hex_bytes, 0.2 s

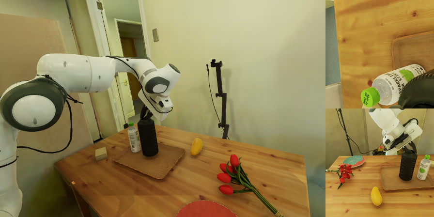R -145 270 781, -58 74 34, 53 66 -53, 14. Camera 502, -4 28 96, 99 13 0

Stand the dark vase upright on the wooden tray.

81684A84C81B81A7F6FFF
